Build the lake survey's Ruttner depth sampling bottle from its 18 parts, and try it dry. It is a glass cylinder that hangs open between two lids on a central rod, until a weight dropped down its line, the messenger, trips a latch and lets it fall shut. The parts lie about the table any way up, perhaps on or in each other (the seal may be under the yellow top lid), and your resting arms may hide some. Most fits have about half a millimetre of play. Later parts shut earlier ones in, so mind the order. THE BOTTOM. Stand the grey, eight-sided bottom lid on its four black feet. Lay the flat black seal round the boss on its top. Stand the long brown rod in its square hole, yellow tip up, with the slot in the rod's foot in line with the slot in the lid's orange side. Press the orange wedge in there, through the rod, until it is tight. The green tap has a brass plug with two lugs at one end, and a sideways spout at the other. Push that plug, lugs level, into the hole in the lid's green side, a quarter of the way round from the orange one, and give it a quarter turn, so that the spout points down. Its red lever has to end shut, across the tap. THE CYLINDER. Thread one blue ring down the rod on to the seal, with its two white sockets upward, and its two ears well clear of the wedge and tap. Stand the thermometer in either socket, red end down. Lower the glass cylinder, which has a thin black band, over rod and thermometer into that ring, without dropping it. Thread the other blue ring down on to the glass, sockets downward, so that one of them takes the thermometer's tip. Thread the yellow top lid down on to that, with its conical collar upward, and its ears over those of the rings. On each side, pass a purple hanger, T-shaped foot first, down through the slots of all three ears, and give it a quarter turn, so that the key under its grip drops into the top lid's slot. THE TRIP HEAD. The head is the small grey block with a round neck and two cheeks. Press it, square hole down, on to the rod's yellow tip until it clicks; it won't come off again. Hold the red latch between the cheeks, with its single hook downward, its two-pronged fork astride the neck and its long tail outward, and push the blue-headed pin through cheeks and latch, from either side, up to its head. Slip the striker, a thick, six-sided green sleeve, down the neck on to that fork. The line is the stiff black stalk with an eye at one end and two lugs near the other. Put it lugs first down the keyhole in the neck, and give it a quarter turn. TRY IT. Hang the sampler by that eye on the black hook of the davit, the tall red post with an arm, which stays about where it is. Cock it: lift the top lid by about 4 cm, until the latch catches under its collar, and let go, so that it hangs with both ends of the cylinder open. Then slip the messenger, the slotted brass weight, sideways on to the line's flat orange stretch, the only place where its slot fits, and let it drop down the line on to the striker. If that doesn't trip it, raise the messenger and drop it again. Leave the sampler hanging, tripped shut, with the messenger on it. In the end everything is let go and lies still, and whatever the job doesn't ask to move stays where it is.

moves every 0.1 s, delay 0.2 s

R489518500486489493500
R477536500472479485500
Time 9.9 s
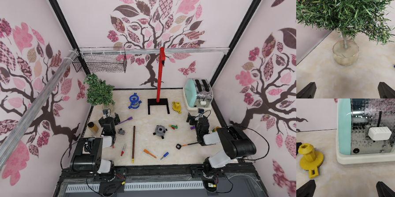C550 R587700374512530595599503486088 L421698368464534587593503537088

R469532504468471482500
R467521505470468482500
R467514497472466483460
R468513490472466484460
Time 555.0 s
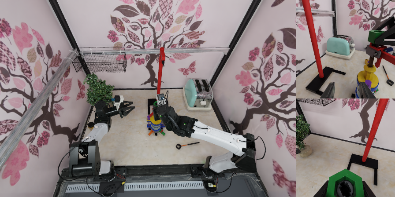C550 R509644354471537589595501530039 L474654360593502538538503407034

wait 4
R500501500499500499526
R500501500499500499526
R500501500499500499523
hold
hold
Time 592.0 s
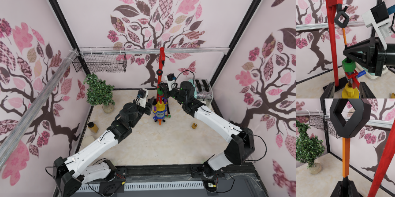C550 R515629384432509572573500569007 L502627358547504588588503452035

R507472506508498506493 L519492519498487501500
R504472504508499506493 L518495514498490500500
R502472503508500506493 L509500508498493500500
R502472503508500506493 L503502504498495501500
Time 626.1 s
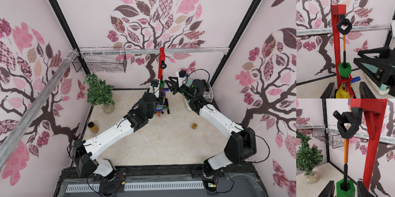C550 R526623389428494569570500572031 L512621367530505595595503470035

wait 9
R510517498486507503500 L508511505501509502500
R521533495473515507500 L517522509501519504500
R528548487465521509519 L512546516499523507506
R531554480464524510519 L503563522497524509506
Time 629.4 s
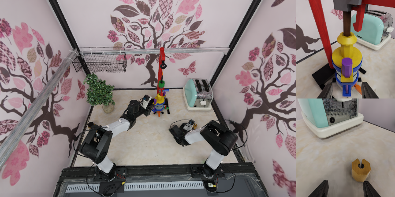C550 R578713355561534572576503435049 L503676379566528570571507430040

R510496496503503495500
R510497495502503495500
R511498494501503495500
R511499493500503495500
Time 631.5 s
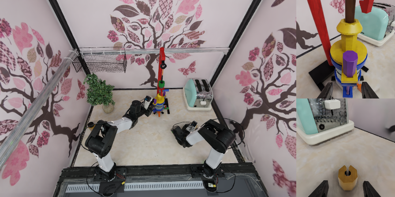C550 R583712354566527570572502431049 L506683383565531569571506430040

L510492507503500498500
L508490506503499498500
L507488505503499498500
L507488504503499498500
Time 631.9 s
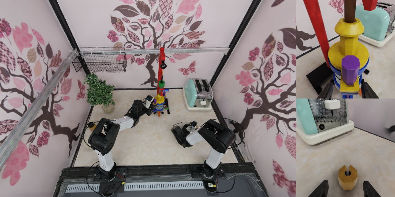C550 R583712354566527570572502431049 L507684385566531569571506430040

L507489504502500498500
L507489504502500498500
L506491503
L503496502
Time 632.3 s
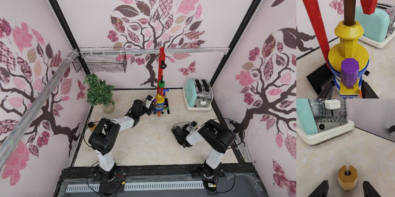C550 R583712354566527570572502431049 L508683385566530569571506430040

hold
hold
hold
hold
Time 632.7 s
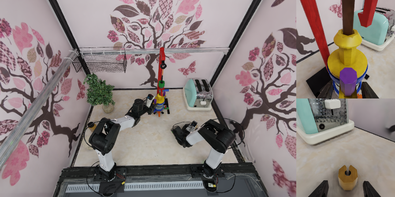C550 R583712354566527570572502431049 L509681386566528570571506430040

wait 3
L500501499
L500502499
L500502499500500500460
L500501499500500500460
L500501499500500500477
L500502499500500500477
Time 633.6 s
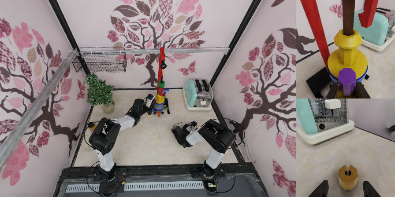C550 R583712354566527570572502431049 L509681386566528570571506430024

L500501499500500500477
hold
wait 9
L499499499499500501490
L499496499
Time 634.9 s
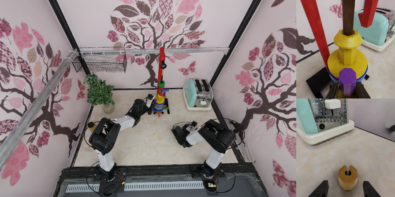C550 R583712354566527570572502431049 L509681386566528570571506430024

L499492500
L499488499
L499485499
L499481499
L499478499
L500475499
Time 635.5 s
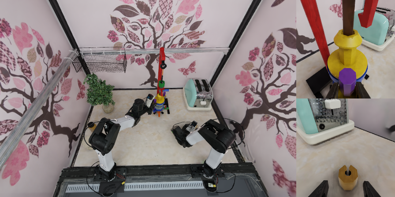C550 R583712354566527570572502431049 L509681386566529570571506430024

L500472500
L501469500
L501466501503500499490
L501464501505500498490
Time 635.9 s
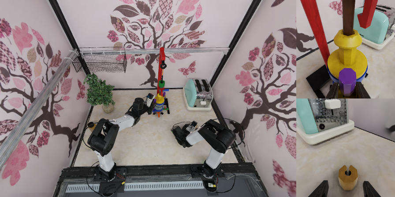C550 R583712354566527570572502431049 L509681385565532569571505430024

L502462501506500497490
L502463502507500497490
L502463502507500497490
L502463502507500497490
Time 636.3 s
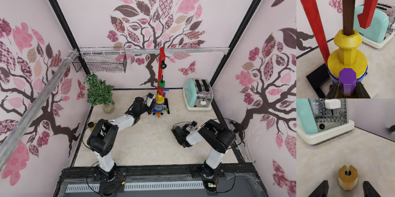C550 R583712354566527570572502431049 L509680385565534568571504430024

L502463502507500496490
L502463502507500496490
L502463503507500496490
L502464503507500496490
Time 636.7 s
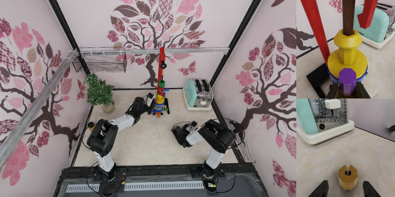C550 R583712354566527570572502431049 L509680385564535568572504430024

L503465504508500496490
L503466504509500495490
L504466505510501495490
L505467504510501494490
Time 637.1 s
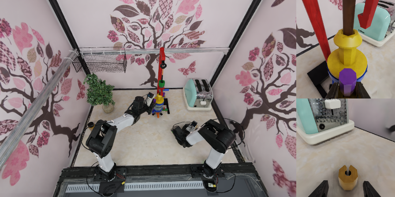C550 R583712354566527570572502431049 L508680384563538568572503431024

L505468505510501494490
L504478503508501496490
L501497501503501498490
L500507500
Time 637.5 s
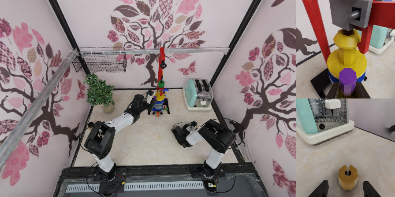C550 R583712354566527570572502431049 L509671386564530570572506431024

L500506500
L500506501
L500506500
L500506501
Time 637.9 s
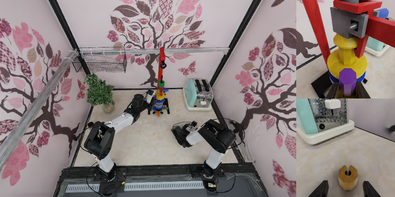C550 R583712354566527570572502431049 L509670386565529571572506431024

L500505501
L500505501
L500505501
L500505501
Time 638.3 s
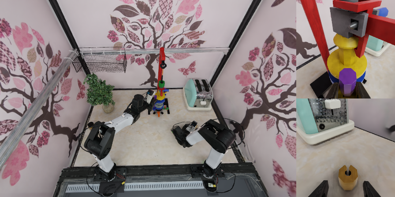C550 R583712354566527570572502431049 L509670385566528570572506431024

L500504501
L500504500
L500504499
L499504500
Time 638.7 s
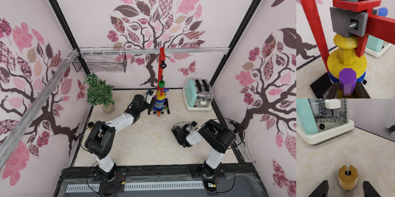C550 R583712354566527570572502431049 L510670386566527570572506431024

L499504500
L500504500
L500504499
L500504499
L499504500
L499506500
L499508500
L500509499
L500511499
L499511499
L499511499
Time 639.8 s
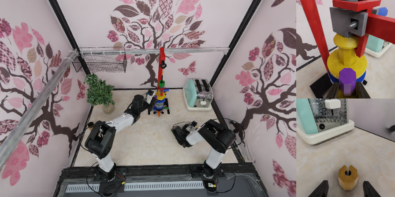C550 R583712354566527570572502431049 L510670386566526570572506431024

L499510499498500502526
L499510499497500502526
L498512499497500502521
L497526497491499505500
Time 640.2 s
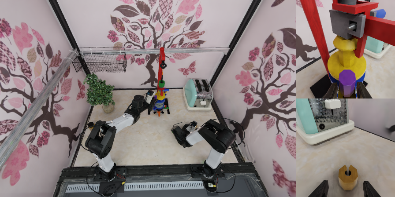C550 R583712354566527570572502431049 L510668387567522571572508431037

L496531496488499507500
L496532496488499507500
L495532497488498507500
L496529497489499506500
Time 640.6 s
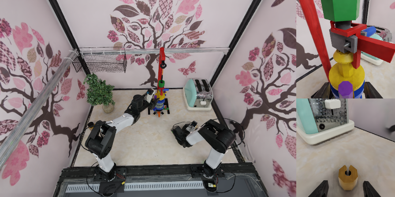C550 R583712354566527570572502431049 L511666387568518571571509430048

L496526497491499505500
L497521497493499504500
L498517498494499503500
L498513498496499503500
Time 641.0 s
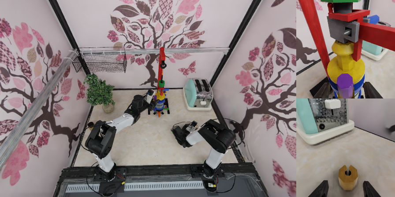C550 R583712354566527570572502431049 L510669386567523571571507430048

L498508500498499502500
L499505500
hold
hold
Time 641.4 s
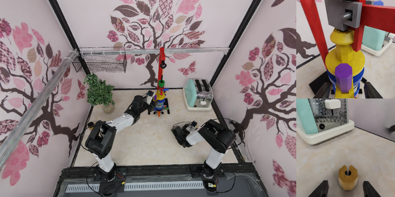C550 R583712354566527570572502431049 L510672386566528570572506430048

hold
hold
hold
hold
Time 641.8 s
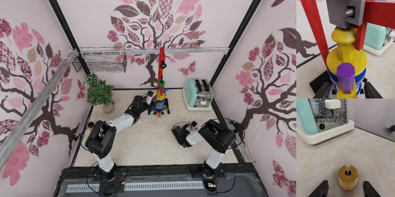C550 R583712354566527570572502431049 L509673386565528570572506431048

hold
L501498500
L501498500
L500498501
L500498501
R498499508503498501500
R497499517506495503500 L501498500
R503504518504496502500
R508510516502496501500
